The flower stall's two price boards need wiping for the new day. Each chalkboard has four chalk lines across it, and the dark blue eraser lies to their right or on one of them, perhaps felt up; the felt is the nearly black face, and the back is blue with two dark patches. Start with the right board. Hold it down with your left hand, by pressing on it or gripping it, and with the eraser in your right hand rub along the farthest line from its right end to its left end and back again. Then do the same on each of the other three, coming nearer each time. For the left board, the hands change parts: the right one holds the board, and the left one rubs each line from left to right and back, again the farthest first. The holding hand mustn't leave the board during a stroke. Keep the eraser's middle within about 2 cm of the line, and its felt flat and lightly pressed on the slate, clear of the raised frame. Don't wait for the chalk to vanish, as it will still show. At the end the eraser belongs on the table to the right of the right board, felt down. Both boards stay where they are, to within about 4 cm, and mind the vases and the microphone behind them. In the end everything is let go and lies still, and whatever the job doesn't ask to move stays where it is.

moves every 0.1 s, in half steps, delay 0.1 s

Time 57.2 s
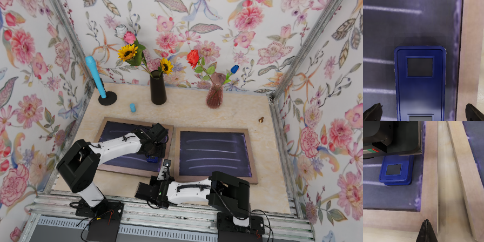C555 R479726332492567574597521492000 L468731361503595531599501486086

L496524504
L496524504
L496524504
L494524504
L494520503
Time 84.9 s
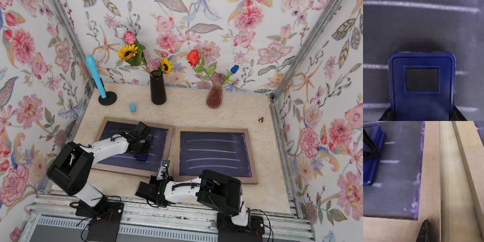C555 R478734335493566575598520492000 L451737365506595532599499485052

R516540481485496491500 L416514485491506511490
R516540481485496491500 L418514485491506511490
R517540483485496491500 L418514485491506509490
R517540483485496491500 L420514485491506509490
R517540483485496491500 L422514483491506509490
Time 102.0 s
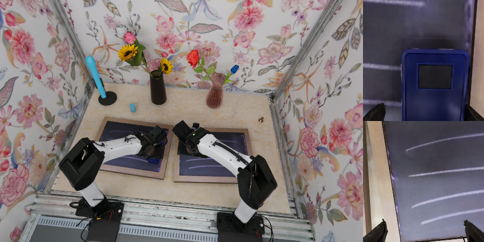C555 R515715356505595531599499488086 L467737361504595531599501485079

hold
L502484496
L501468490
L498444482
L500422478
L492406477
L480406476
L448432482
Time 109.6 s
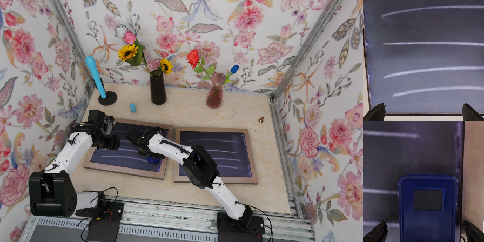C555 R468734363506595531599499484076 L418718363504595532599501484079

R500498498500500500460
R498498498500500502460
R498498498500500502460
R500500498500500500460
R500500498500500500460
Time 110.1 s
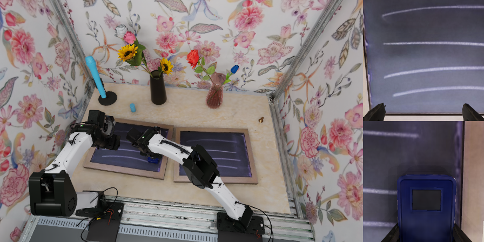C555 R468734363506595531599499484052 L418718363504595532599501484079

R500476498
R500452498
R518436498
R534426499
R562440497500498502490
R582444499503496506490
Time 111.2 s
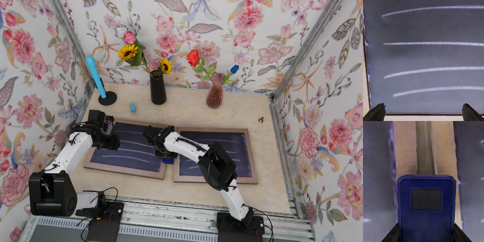C555 R489730360510596527599494485052 L418718363504595532599501484079

R550462516509494513490
R545464510509494511490
R551464510509494511490
R553466512509494511490
R545470508509494509490
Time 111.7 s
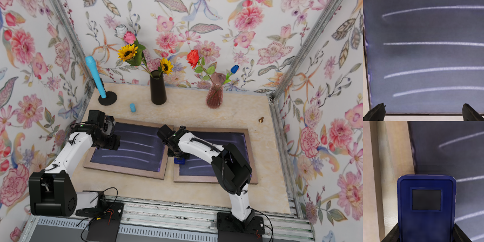C555 R502729359509596527599495487052 L418718363504595532599501484079

R551470512509494509490
R553472512509492511490
R545472506509492509490
R553470510509494509490
R553472512511492509490
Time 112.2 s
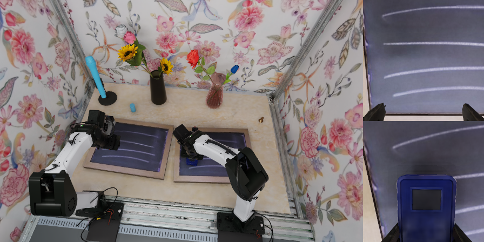C555 R517729358508596526599495488052 L418718363504595532599501484079

R545474508509492509490
R553474510509494507490
R555474511509492509490
R547478510509492507490
R555476509509492507490
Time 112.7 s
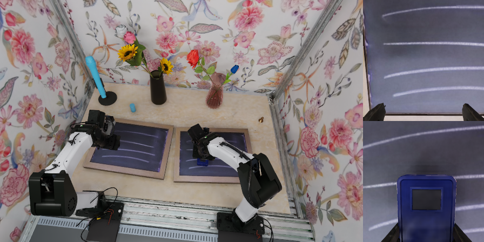C555 R530728357507596526599496489052 L418718363504595532599501484079

R557476511509490507490
R545478508509490507490
R553478510510490505490
R557478511510488505490
R547480510509490507490
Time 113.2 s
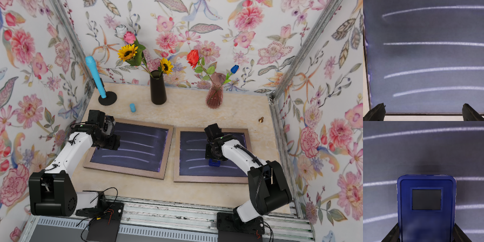C555 R544729356506596526599497490052 L418718363504595532599501484079

R555478511510490505490
R557478511510488505490
R547480510510488505490
R555478511510490505490
R557480511510488505490
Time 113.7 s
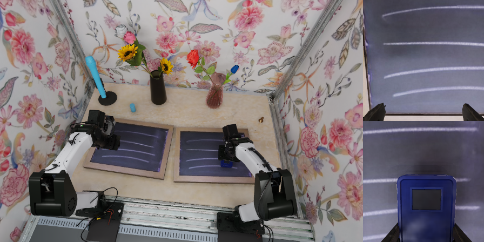C555 R559729356505596526600497490052 L418718363504595532599501484079

R547480512510488505490
R555480511510488503490
R559480513512486503490
R549480512512486503490
R557480511512488503490
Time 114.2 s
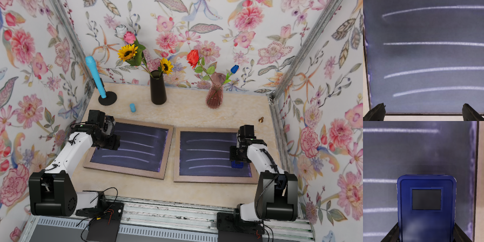C555 R574729355504597525600498491052 L418718363504595532599501484079

R561480513512486503490
R549480514512486503490
R560480517512488501490
R562480521510486501490
R554480523512486501490
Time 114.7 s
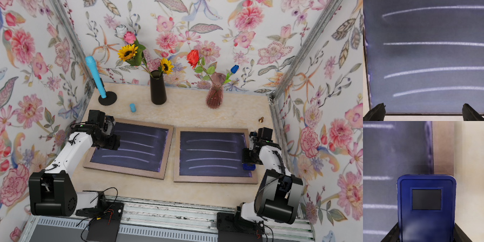C555 R585729352503597526600499494052 L418718363504595532599501484079

R564478523512488501490
R566478520512486501490
R552478524512488501490
R548478522510490501490
R542480521510490501490
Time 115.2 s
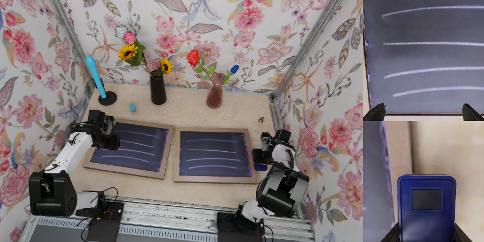C555 R599729352502596526600499495052 L418718363504595532599501484080

R544486520510490501490
R546490516510494501490
R532504517510494501490
R520510522510492501490
R510506527512494499490
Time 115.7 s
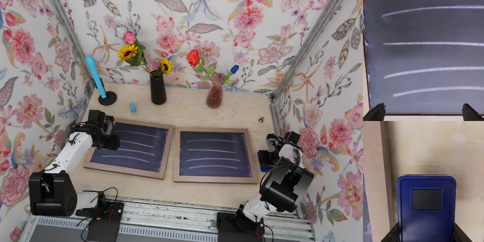C555 R606732351501597526600500498052 L418718363504595532599501484080

R506506526512494499490
R504506522512496499490
R502510518510496501490
R499510516508498501490
R499504516510498501490
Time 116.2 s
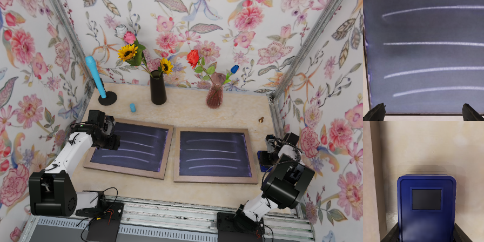C555 R607736353501596527600499499052 L418718363504595532599501484080

R501504516510498501490
R501506516510498501490
R502504518508498501490
R501500516508498503490
R499498514506498503490
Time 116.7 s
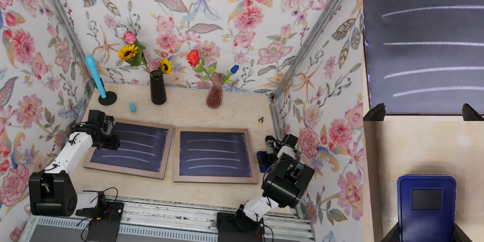C555 R608738353502596528600498500052 L418718363504595532599501484080

R499498510506498503527
R499496510504498502527
R499496508504498502523
R499494508
R499494508
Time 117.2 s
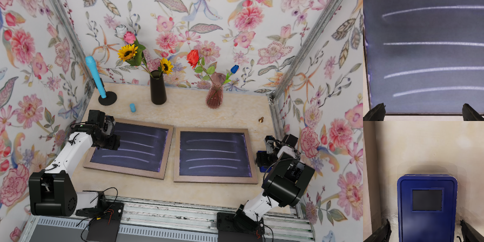C555 R607738354501596529600499500078 L418718363504595532599501484080

R501494508
R501494506
R500496504
R502496504
R502496504
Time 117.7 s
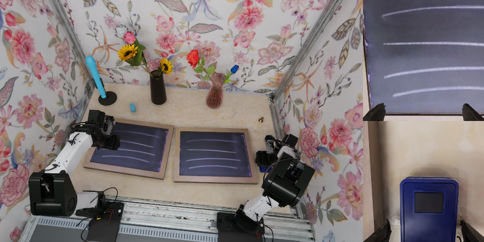C555 R607738354500595530600500501078 L418718363504595532599501485080

R502496502
R502496502
R502496502
R502496502
R502496502
R502496502
R502496502
R502496502
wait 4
R500490496
R499480492
R499460486
R498444480
R498438476
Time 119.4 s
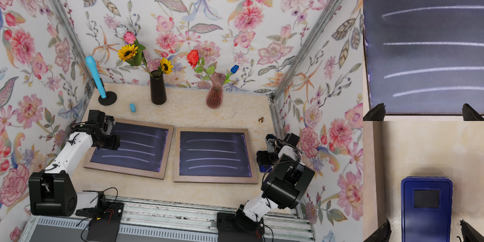C555 R608734354501595531600499500078 L418718363504595532599501485080

R493440470
R489444467495500506500
R487446465495500506500
R488466473495500506500
R486486479495498506500
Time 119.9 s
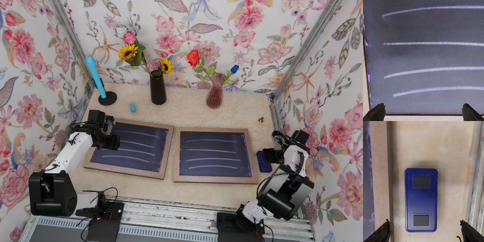C555 R609721351503594533600497499078 L418718363504595532599501485080

R487502485495498506500
R489506489495498506500
R493506493
R494504495
R496504498
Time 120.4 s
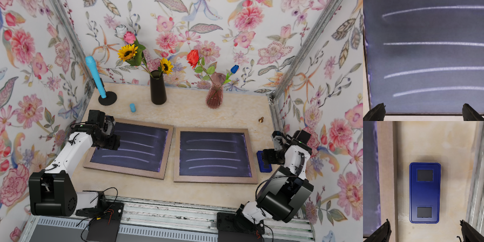C555 R608719349501595531600499500078 L418718363504595532599501485080

hold
hold
hold
hold
hold
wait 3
